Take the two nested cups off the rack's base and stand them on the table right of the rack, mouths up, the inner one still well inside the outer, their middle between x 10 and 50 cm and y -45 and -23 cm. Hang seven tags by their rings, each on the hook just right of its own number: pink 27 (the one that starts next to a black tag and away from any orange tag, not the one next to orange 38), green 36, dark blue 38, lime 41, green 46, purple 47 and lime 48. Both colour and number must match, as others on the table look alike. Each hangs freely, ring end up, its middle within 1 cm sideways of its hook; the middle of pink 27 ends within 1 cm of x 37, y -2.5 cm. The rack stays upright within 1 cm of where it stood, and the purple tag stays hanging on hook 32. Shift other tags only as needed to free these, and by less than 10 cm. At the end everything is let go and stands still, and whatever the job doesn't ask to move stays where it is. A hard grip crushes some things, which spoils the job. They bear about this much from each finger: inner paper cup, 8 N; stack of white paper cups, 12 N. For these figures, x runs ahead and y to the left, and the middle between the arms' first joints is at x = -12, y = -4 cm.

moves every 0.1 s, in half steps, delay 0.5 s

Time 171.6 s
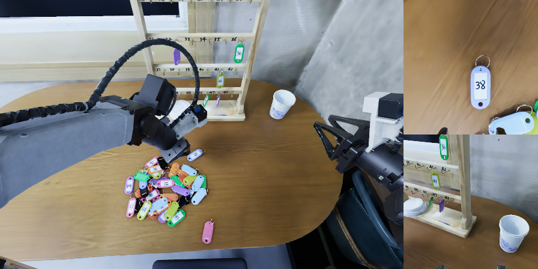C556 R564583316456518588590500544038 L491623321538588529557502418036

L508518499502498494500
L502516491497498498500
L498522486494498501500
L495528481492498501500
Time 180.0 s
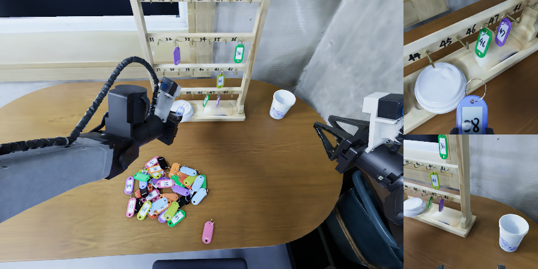C556 R565584316457519588590501544038 L485609339544551574585502448021

L493378542545494487500
L495384539543496487500
L499396534539496489500
L502414530533498490500
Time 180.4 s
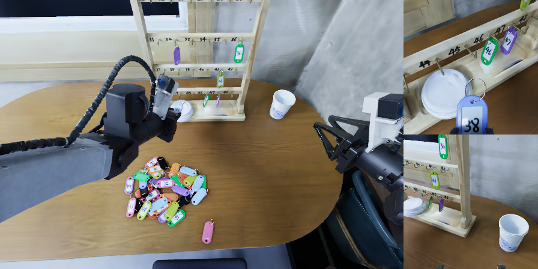C556 R565584316457519588590501544038 L485607340542548577587502451021

L504436521525500494500
L502458514516500495500
L503474510512500497500
L501484506507500498500
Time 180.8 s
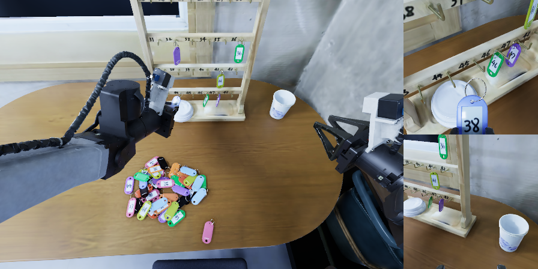C556 R565584316457519588590501544038 L483600343542540582588504453021

L502494501
hold
hold
hold
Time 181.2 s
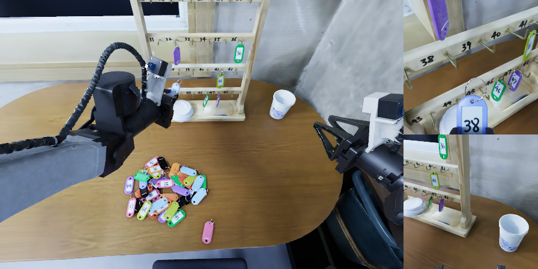C556 R565584316457519588590501544038 L484593345543531585588506454021

hold
hold
L500496507
L498486519
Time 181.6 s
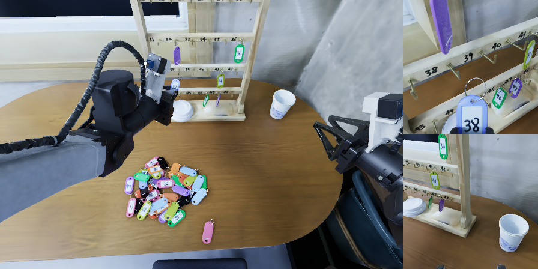C556 R565584316457519588590501544038 L484592346543529586589506454021

L497488523
L496504522
L498528516490502503500
L499542514488502503500
L501544516486502505500
L501538511489502504500
L502534507490504503500
